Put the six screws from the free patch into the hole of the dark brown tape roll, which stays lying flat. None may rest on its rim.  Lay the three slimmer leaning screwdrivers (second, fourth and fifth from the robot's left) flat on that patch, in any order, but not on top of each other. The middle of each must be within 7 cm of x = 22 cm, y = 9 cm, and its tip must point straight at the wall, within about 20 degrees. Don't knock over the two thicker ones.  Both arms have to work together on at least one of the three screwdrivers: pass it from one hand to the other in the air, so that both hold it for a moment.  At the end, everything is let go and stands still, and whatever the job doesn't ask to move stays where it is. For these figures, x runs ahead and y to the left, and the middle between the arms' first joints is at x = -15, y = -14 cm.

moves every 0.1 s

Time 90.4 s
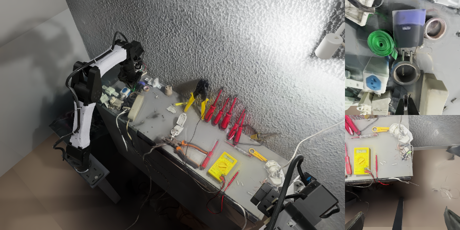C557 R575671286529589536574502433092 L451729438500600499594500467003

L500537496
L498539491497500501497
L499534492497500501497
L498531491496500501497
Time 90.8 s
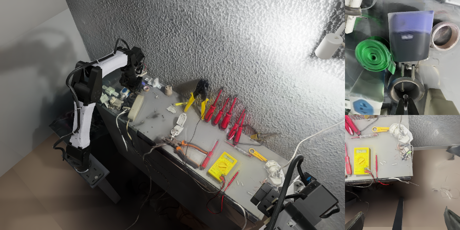C557 R575671286529589536574502433092 L451737438501600501594500467003

L498524492496500502497
L498520492496500502497
L498517492496500502497
L498517492496500502497
L498517492496500502497
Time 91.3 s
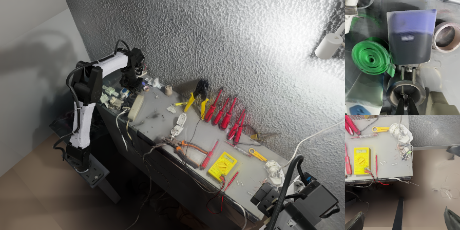C557 R575671286529589536574502433092 L451739438500600501594500467003

L499517492496500502497
L499515494497500501497
L500512496
L500509496
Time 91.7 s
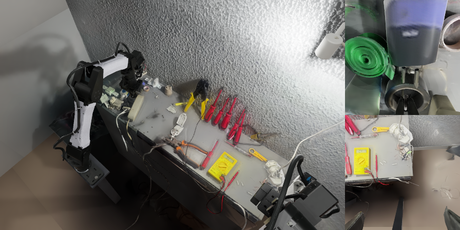C557 R575671286529589536574502433092 L450742437499600499594500467003

L501505498
hold
hold
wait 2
L502486504499499500514
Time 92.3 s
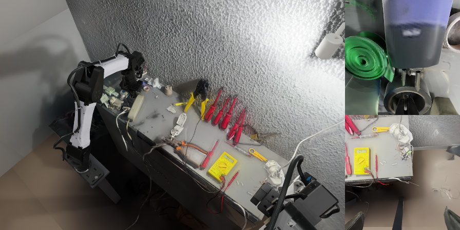C557 R575671286529589536574502433092 L450742436499600498594500467005

L503472507499499500508
L512446513501497499500
L519427516504496498500
L537442496505494497511
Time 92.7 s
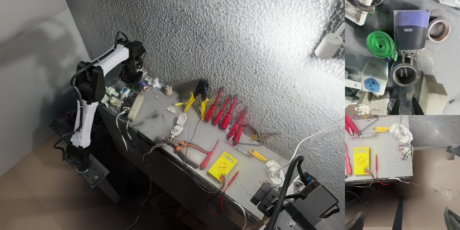C557 R575671286529589536574502433092 L452727439498600496596501470014

L554468472505492498511
L563492447501491499506
L563497439501489499500
L547512453503487498500
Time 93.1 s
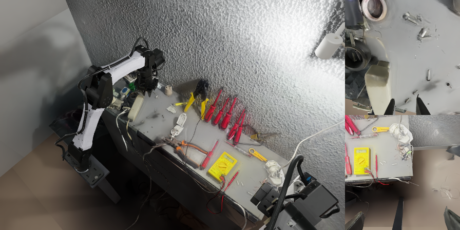C557 R575671286529589536574502433092 L473729424496600495596502474021

L534526467504486497500
L517528480502488498500
L505521489500491500500
L503505496501494499500
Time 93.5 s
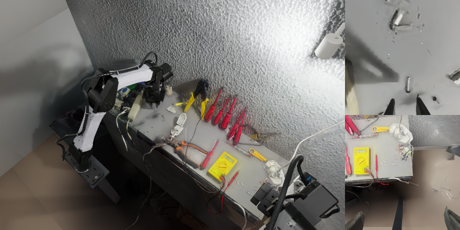C557 R575671286529589536574502433092 L479739417498600497599502484021

L502499499501497499500
L501497498
L502496499
L501495499
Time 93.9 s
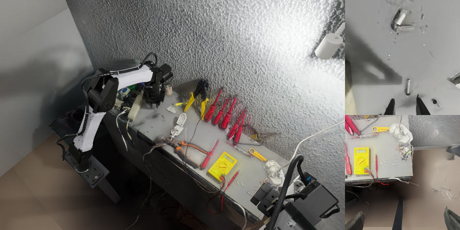C557 R575671286529589536574502433092 L479740417498600497599502486021

L502495499
L502495499
L502495499
L501495499
L501495500
L501495500
L501495500
L501495500
L500496500
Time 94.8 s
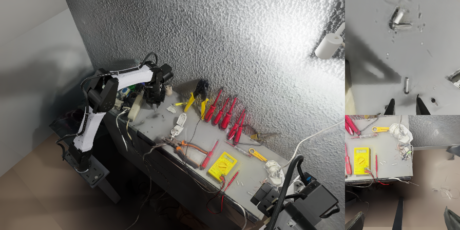C557 R575671286529589536574502433092 L479739417498600498599502486021

L500497500
hold
hold
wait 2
L499509498
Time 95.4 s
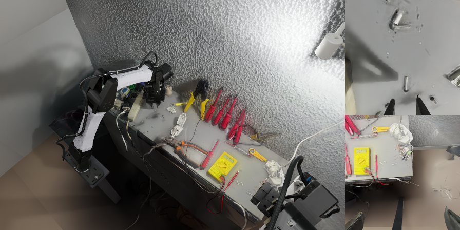C557 R575671286529589536574502433092 L479739417499600498599501486021

L499516496
L500521497
L500520498
L501517500
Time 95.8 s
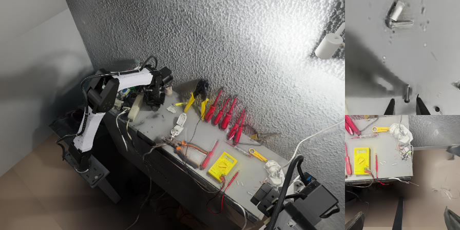C557 R575671286529589536574502433092 L479744416499600498599501485021

L500516500
L500513500
L499512499
L499510499
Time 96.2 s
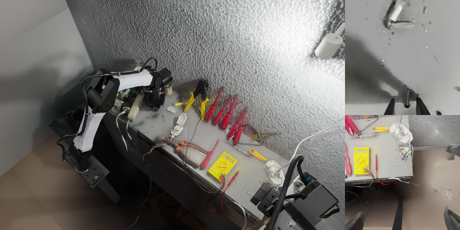C557 R575671286529589536574502433092 L479745416499600499599501485021

L500510500
L500509500
L500509500
L500509499
L499509499
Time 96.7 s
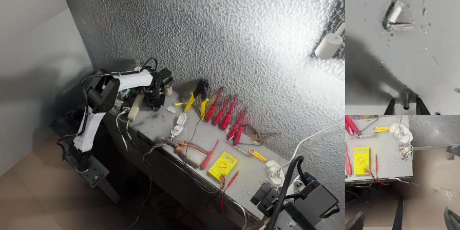C557 R575671286529589536574502433092 L479746416499600499599500486021

L499508499499500501478
L499506499499500501478
L497506498499500502494
L497506498499500502495
L499493501499500502495
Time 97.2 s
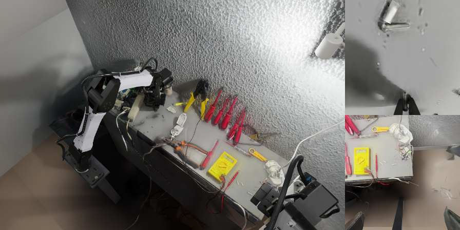C557 R575671286529589536574502433092 L480746416500600499599499486005

L500480503499501502495
L505453510500502501495
L511428518503504498495
L499423532506506494495
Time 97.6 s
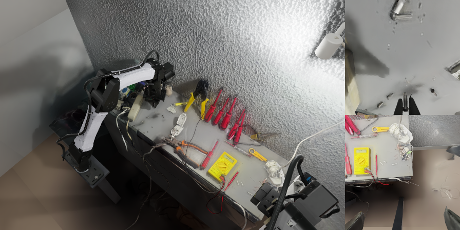C557 R575671286529589536574502433092 L480734416495600493599504484005

L480433539507509493495
L452460541504511496495
L435475545504512496495
L433488540504513497495
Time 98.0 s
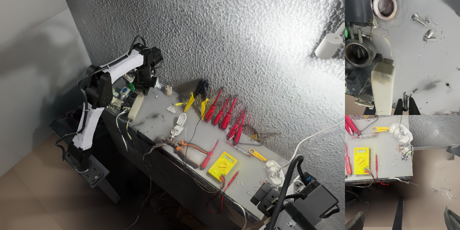C557 R575671286529589536574502433092 L465727428496600492598502479005

L438494535505514497495
L457494527506513496495
L471493519506511497495
L485486512506508497495
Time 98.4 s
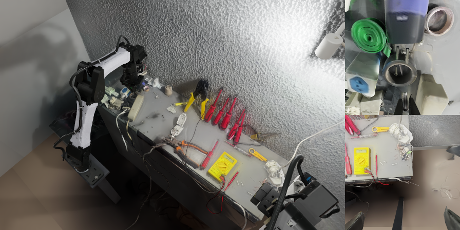C557 R575671286529589536574502433092 L452733435497600492596500471005

L493481508506506497495
L496478508506504497495
L496478508506502497495
L496478508507501497495
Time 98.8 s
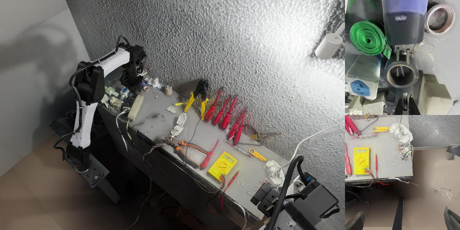C557 R575671286529589536574502433092 L451733435497600492595500468005

L496478508507501497495
L496480506506501498495
L497486504503501499495
L499495502
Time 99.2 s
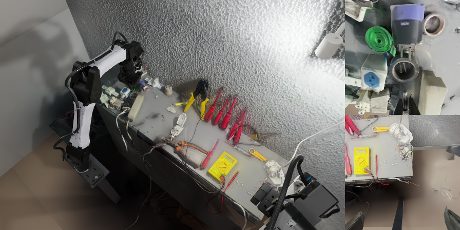C557 R575671286529589536574502433092 L451728436500600497594499467005

hold
hold
hold
hold
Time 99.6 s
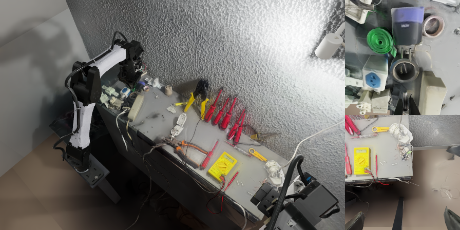C557 R575671286529589536574502433092 L451727437500600498594499466005

hold
L500502500
L500503499
L500504499
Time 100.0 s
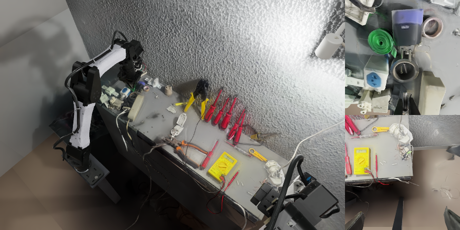C557 R575671286529589536574502433092 L451726437500600499594499466005

L500504499
L500504499
L499513499
L498523498
L497535495
L495540493
L495534493
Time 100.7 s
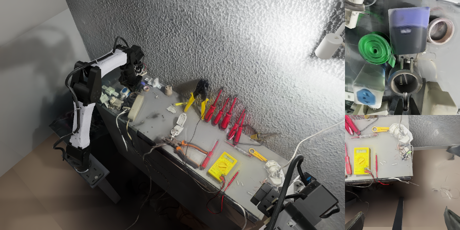C557 R575671286529589536574502433092 L451735437501600499594499466005

L495529494
L496524495
L497522495
L497517495
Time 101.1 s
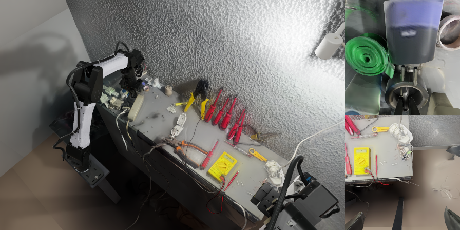C557 R575671286529589536574502433092 L450741437500600499594499467005

L497513495
L497509496
L497508496
L497508496
L497508496
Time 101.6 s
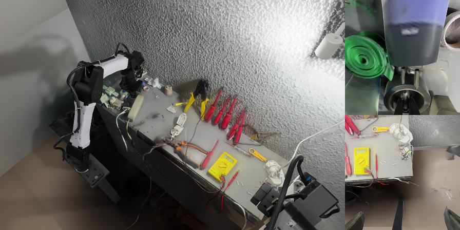C557 R575671286529589536574502433092 L450742436500600498594499467005

L498506497
L499504499
L499502499
hold
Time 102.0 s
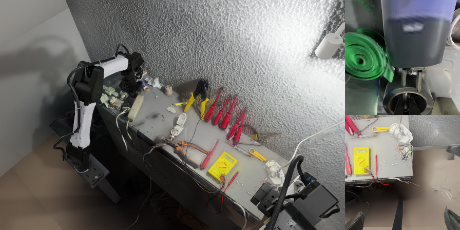C557 R575671286529589536574502433092 L450743436500600497594499467005

hold
hold
hold
L502486504501497500514
L505471508500494500506
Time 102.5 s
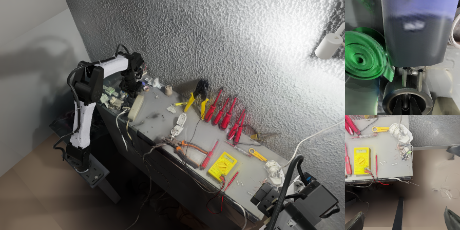C557 R575671286529589536574502433092 L449742435499600496594500467011

L513445514502488499500
L521427520504483498500
L540441498505475498511
L556465475505468498511
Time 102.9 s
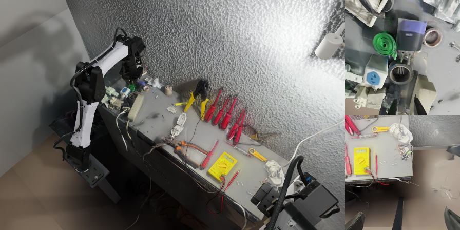C557 R575671286529589536574502433092 L455724439499600497599500483019

L567488448501465500506
L569491437501464499500
L564492436501461499500
L561490440504459498500
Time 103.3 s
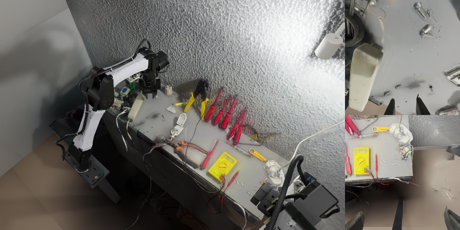C557 R575671286529589536574502433092 L477727419496600495599505511021

L551508453504459497500
L539529463503460497500
L521531476501468498500
L509524485500475500500
